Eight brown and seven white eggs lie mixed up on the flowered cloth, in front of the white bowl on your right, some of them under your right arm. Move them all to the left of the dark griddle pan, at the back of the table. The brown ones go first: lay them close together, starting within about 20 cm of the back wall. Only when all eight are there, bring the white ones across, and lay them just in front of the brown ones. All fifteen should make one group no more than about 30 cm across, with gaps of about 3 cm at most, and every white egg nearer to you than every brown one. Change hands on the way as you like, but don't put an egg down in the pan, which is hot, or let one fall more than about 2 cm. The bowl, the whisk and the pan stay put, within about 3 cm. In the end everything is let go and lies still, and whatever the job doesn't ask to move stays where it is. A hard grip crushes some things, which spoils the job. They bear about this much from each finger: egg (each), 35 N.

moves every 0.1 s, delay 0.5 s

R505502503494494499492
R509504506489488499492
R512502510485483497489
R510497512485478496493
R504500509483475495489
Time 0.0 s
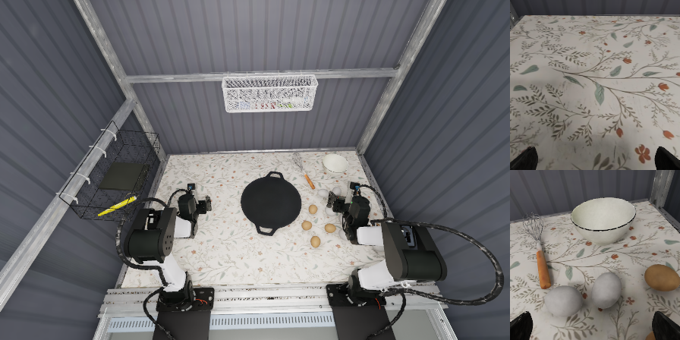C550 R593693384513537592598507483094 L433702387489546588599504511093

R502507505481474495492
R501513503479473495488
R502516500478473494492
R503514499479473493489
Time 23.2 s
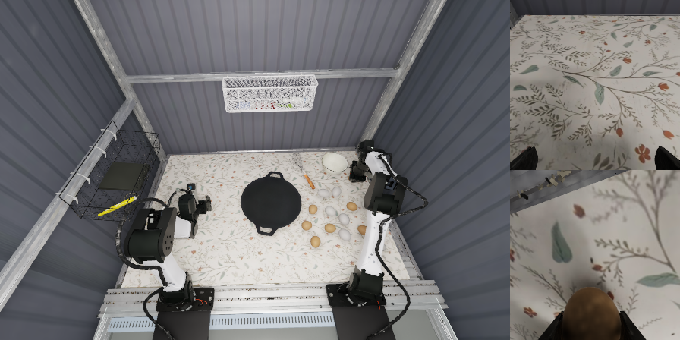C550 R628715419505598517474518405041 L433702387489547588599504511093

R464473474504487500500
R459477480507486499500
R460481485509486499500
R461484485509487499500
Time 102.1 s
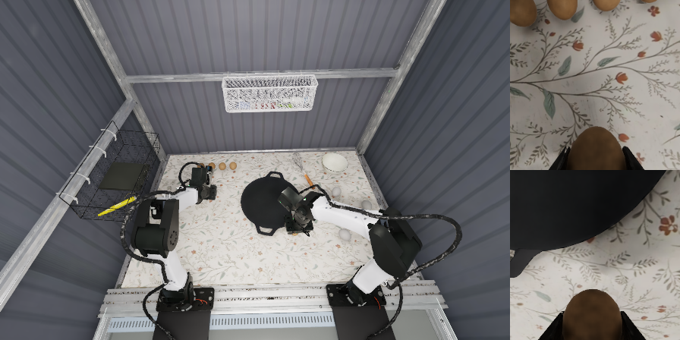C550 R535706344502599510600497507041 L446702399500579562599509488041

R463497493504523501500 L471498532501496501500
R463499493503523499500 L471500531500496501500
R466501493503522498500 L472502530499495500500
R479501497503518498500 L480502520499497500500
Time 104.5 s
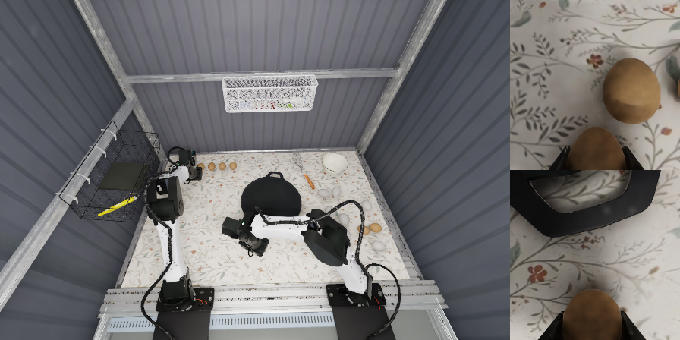C550 R499716332516598507587489453041 L420712431490580559599510504041

hold
hold
hold
hold
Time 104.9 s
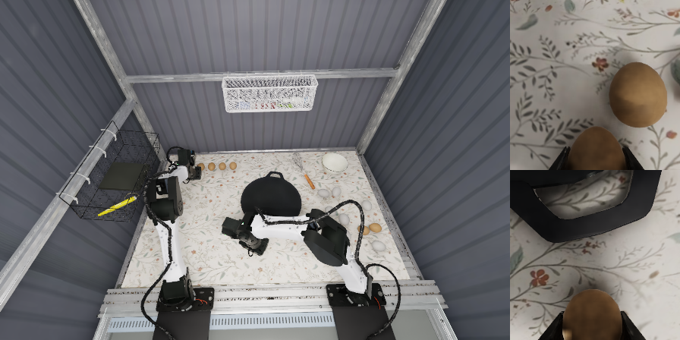C550 R499716333517598509587490453041 L419712432489580559599510505041

hold
R500500500500500501514 L500500500499500500514
R500500500500500501514 L501500500499500500509
R500500500500500500509
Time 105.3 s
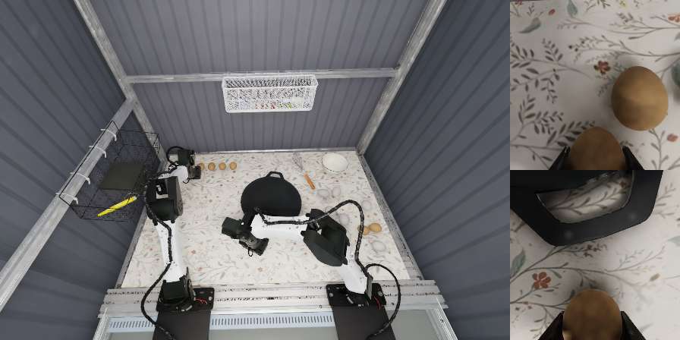C550 R499716333517598510587490453041 L419711433489579560599510505041

L501504497
L501505496
L501505496
L501505496
R500489498 L502496490
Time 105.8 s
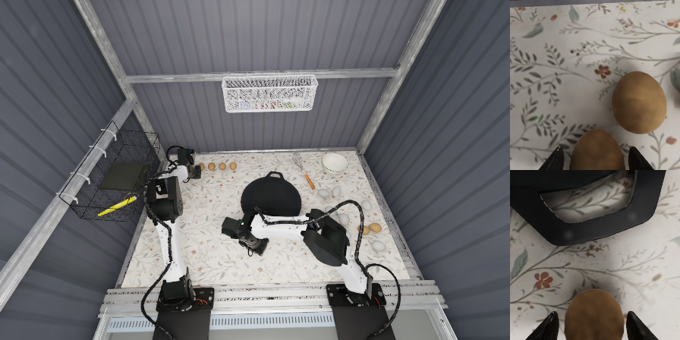C550 R499716333517598511587490452054 L419711433488579561599510505052

R499479497 L504487483
R498466495500498500500 L506476474499502500500
R500457493499496500500 L508462469501503500500
R513457493499491498500 L513451469505505499500
R526459493498487497500 L518449470507507499500
R538468496498484496500 L524463468507508498500
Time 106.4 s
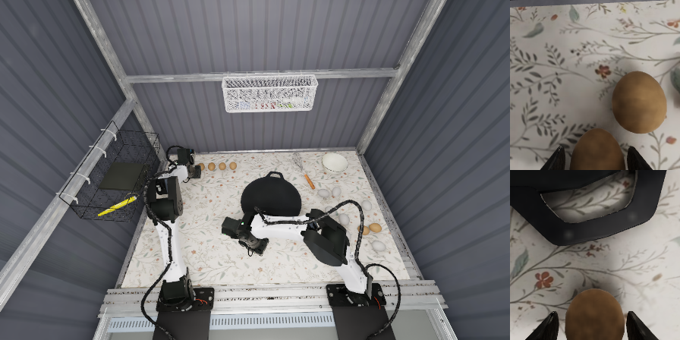C550 R499716334517598511587490452054 L419710433488579560599510506050

R546479499498483495500 L528475468506509498500
R550491502498482494500 L533484469507510497500
R549495506499482495500 L537485471507511497500
R545495507499481497500 L537482473509511497500
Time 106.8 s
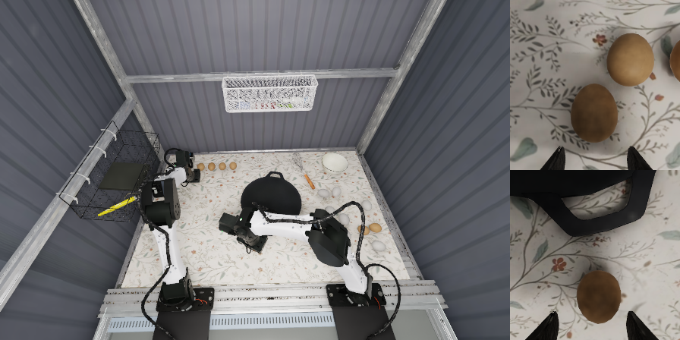C550 R498707333516598511589490455054 L420707423489581557599510505050

R541494508500481498500 L536479475510511497500
R539495508501481499500 L535479474510510497500
R540496508501480498500 L535481473509510497500
R540497508501480498500 L535483473509510496500
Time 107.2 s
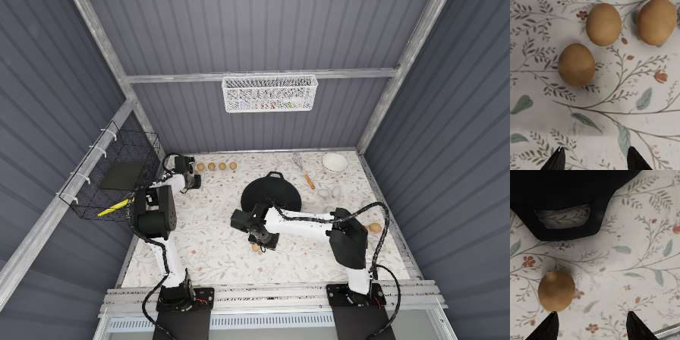C550 R511702332520597511594484469054 L426703410494582557600508500050

R540497508501480498500 L535485472508510496500
R540498508501480498500 L535486471508509495500
R540498508501480497500 L535487470508509495500
R540498508502480497500 L535487470507509495500
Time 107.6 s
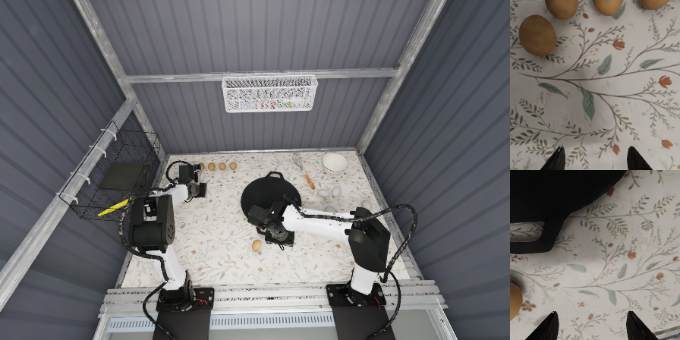C550 R525702333522597512597480484054 L436702399500580560600506492050

R539499508502480497500 L535488470507509495500
R540499507502479497500 L535489470507508494504
R539499508502479497500 L534491469506508494500
R539500508502479497500 L533491468506508494500
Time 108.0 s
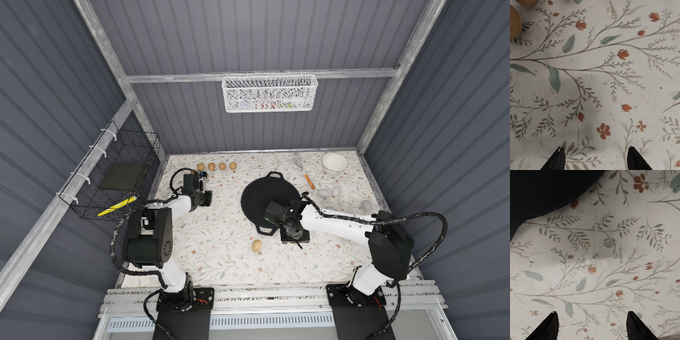C550 R538702335523596514597477499054 L445701388507578562599504484050

R539500508502479497500 L533491469506508494500
R539501508502478497500 L533492467505507494500
R538501508503478497500 L532493467505507495500
R538501508503477497500 L530494467505506495500
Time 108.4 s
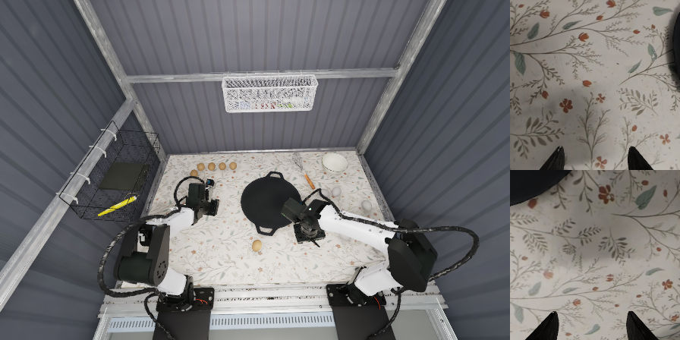C550 R549702336523596518596474512054 L454700378513577563597502478051

R537501508503477497500 L528496467504505495500
R536502509503477497500 L527496468504505495500
R534502509503476498500 L527497468504505495500
R532502509503475499500 L526497467503504495500
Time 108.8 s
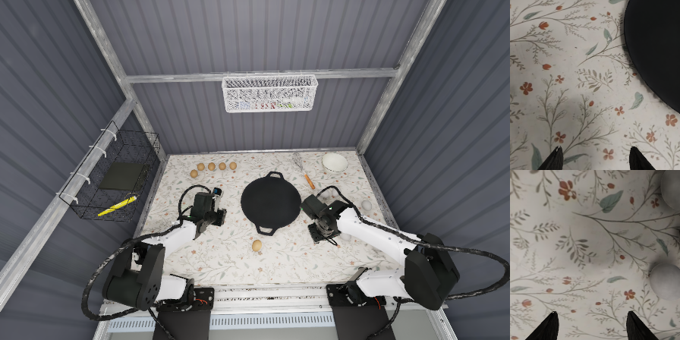C550 R563702338523595521592472526054 L464700367521575563595499470053

R531502510503475499500 L525498467503504496500
R530502511504474499500 L524499467503503496500
R530502512504473499500 L522501466502503496500
R530501512505473499500 L521503466501502496500
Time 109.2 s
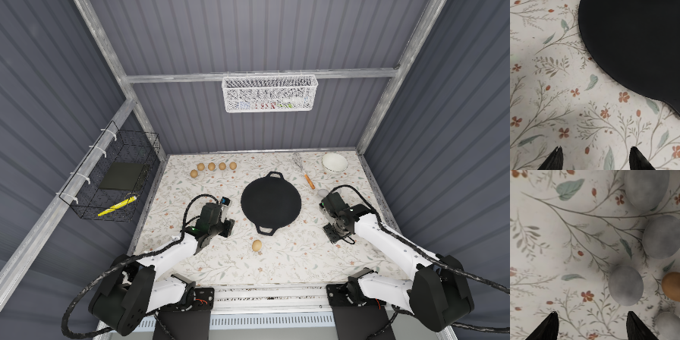C550 R579702339523594526585467540054 L475699354531572562592495460053

R528500513506473500500 L519502469501502496500
R515501512506477500500 L511502479
R512502512506479501500 L508502482501499498500
R510501512506481501500 L507502484501499498500
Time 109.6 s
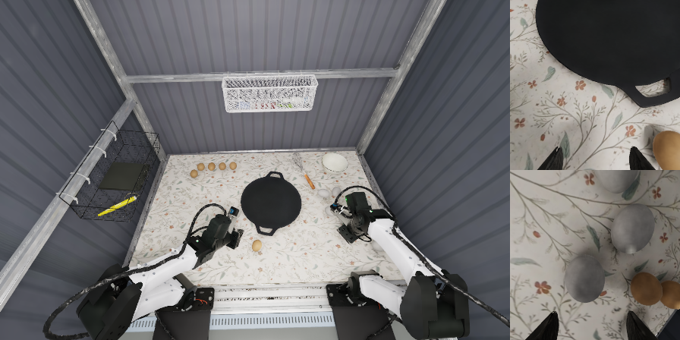C550 R593703340522593529578465552054 L485698343539569561588493452053

R513501511506484501500 L508502482
R511500511506485501500 L505503485501500498500
R507498512506487501500 L503503489
R506496512506489501500 L501503491
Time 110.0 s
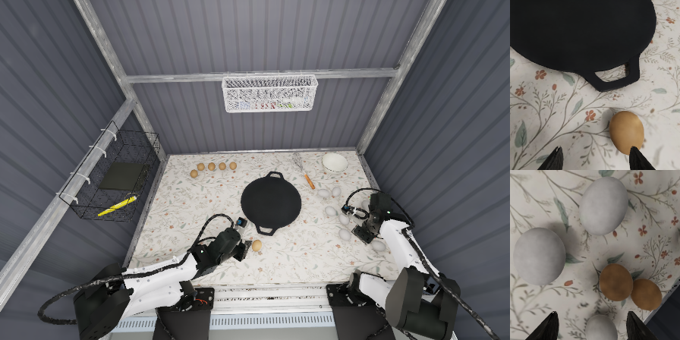C550 R604703341518592534568464563054 L493698333544568559584491447053

R505494513507491501500 L502502492
R506493514507492501500 L502503492501500500500
R506491515508493500500 L502503493
R507491514507493500500 L502502493
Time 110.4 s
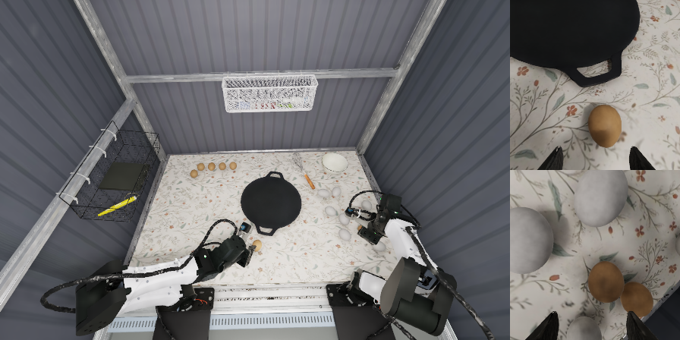C550 R609705341514592535561464570054 L497698328547567558583489445053

R506491514507494500500 L502501495
R504492513507495501500 L500500497
R501492512507496501500
R499492512507496501500 L499498500
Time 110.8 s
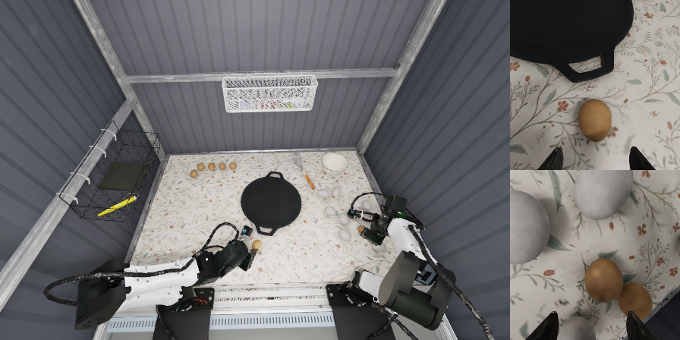C550 R611706340512593536557464574054 L498698325547567558583489445053

R499492511507497501500
R499492511506497501500
R499492511506497501500
R499493509505498501500
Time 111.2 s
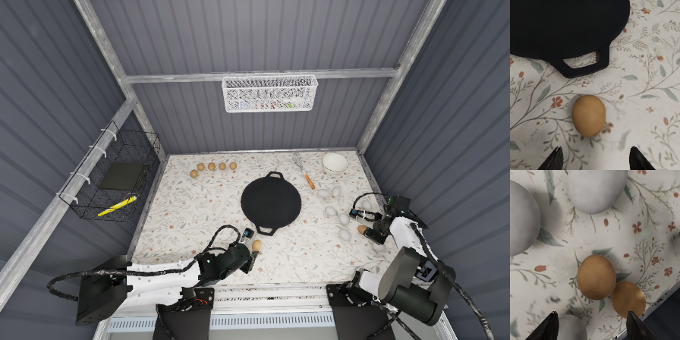C550 R613706341511592537555464575054 L499699323547567557583490445053

R500494507504499500500
R500496504
R500497502
R500498501 L499502499
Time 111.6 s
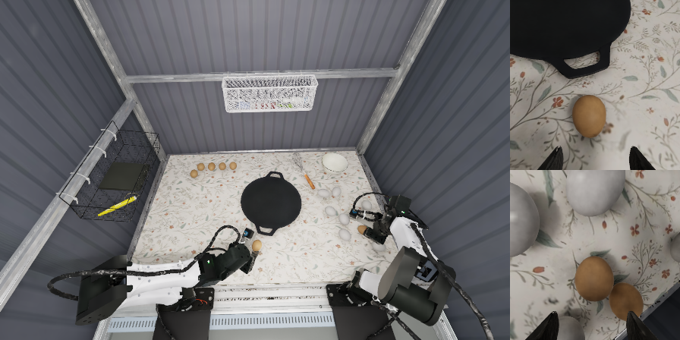C550 R613706342510592538554463575054 L499699323547567558583490445053

L499502500
hold
hold
hold
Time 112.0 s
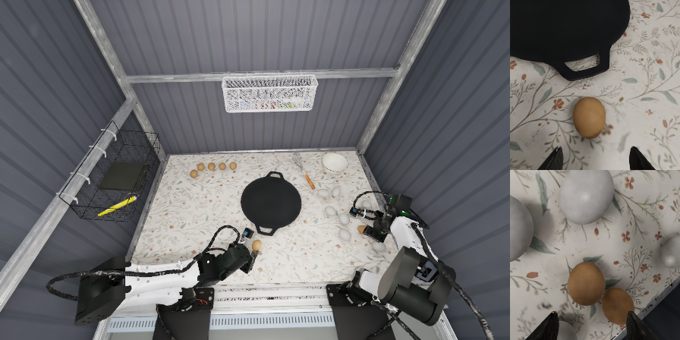C550 R613705344509591542553461575054 L499698323547566559583490445053

hold
R501507501497500502500 L504507505499499502500
R501514503494501504500 L507514510497498505500
R500523504490501507500 L511523515495496510500
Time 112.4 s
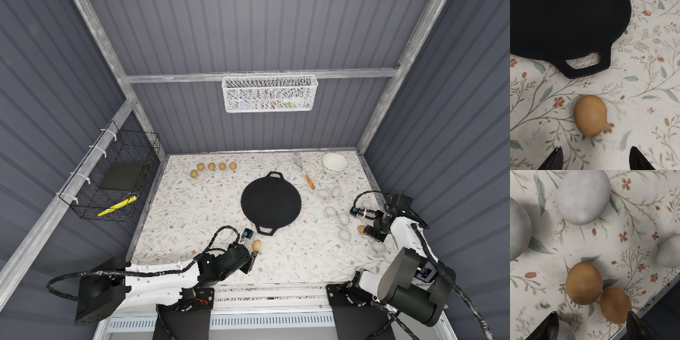C550 R613704344509590542553460574054 L499698323547566559583490445053

R498530505487501508500 L515522521494494511500
R498528504488501508500 L521514523495494508500
R497524503489501507500 L519512522496494507500
R496517501492500505500 L512510516497496506500
R495513499494500504500 L507508512498497505500
R494509497495500503500 L503503508499497503500
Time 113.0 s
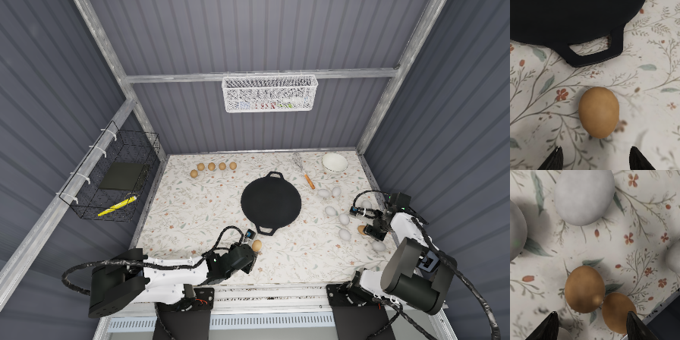C550 R613708345506593537555467577054 L499707325538573557585497447053

R495507496496500502500 L502501506
R495506497497500502500 L501499505
R495506496497501502500 L500500504
R495506496497501502495 L500500504500498502495
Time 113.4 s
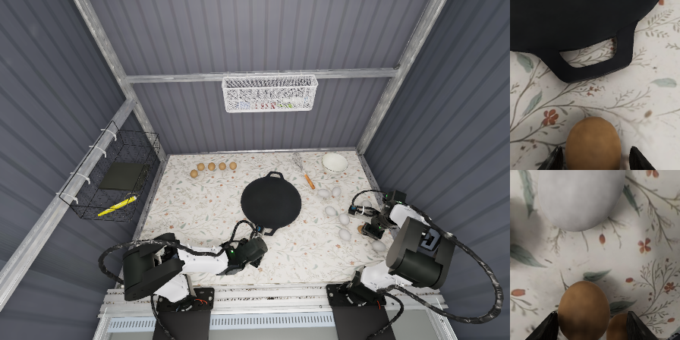C550 R614714347500596528557477579054 L504712331529578555587502451053

R495506495496500502495 L500500504500498502495
R495506495496500502494 L500500503499499502494
R496505495497500502494 L498501502499499501494
R497502496498500501494 L497501501499499501494
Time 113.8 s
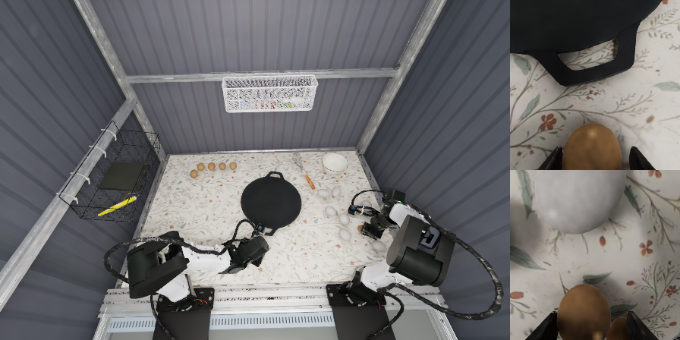C550 R614714347500596528557477579054 L505712331528579555588502452053

R498501496498500501494 L498502499499500501494
R498501496499500501494 L499501499499500501494
R499501497499500501494 L500501499500500500494
R499501498499500501495 L500501499500500500495
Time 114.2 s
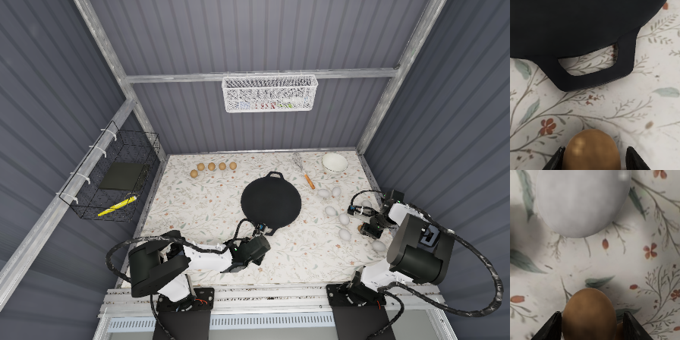C550 R613715347499596526557479580047 L506712333527579555588503453047

R499501498499500500495 L500500499500501500495
R499490498499500500507 L500490500500501500507
R499479498 L499479500
R497465499500504500500 L495469507500499500500
